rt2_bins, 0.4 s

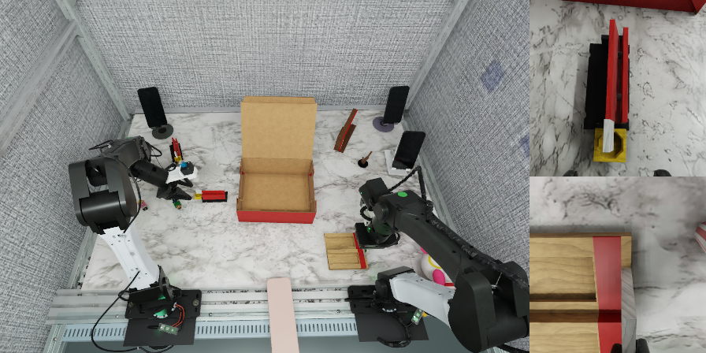R 138 -272 51, -2 0 -100, 0 -100 0, 6. L 329 267 60, -2 -67 -75, -100 -1 4, 43. Camera -144 30 856, 55 -1 -84, -2 -100 0

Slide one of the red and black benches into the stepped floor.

0 128 128 128 128 128 128 255 128 128 129 128 129 129 140
